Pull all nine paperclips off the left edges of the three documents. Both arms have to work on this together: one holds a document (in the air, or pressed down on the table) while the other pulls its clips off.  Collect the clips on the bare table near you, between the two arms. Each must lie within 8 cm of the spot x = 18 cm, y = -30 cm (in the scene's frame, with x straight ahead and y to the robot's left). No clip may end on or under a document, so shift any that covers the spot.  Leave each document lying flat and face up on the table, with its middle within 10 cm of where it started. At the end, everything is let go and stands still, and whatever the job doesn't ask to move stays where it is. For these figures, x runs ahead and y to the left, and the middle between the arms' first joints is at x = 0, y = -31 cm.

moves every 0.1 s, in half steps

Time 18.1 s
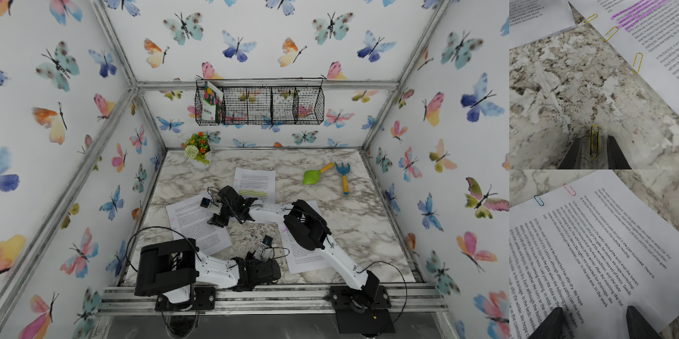C551 R448720360424564512514498599060 L508719316532572561588501452024

R535588487491504478500
R535588487491504478500
R535588487491504478500
R535588487491504478500
R535586487491504478500 L491478497497506503500
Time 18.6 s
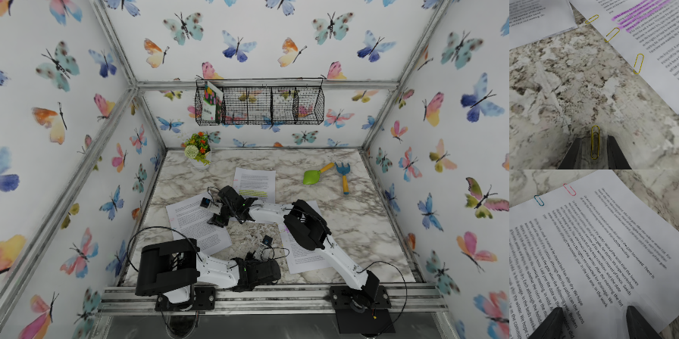C551 R448720360424564512514498599060 L508719316532572562588501453024

R535588487491504478500 L483454497492510506500
R535588487491504478500 L457450495487516507500
R535588487491504478500 L438462490485518510500
R535588487491504478500 L418488485483522514500
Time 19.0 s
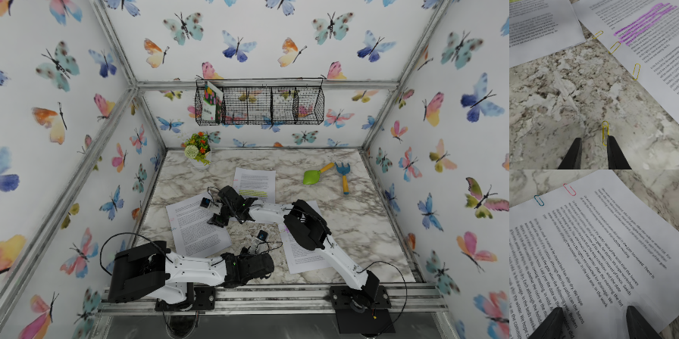C551 R448720360424564512514498599060 L503711317536573559586498450024

R535588487491504478500 L405512478481524520500
R535588487491504478500 L403516476481524520500
R535588487491504478500 L409512476481526517500
R535588487491504478500 L412512473482526516500
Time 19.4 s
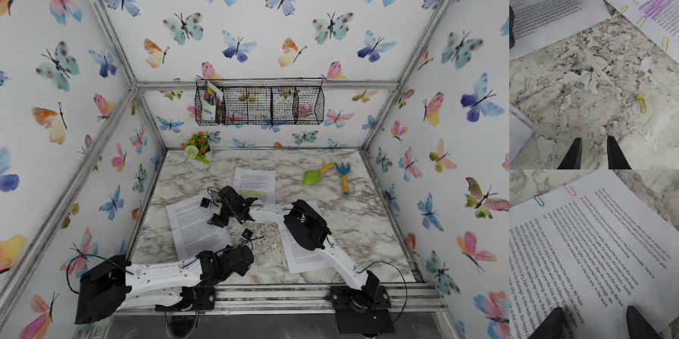C551 R448720360424564512514498599060 L488711317535578552583499445024

R535588487491504478500 L410514472481528517500
R535588487491504478500 L410516469481530517500
R535588487491504478500 L409516468479530519500
R535588487491504478500 L412516468479534519500
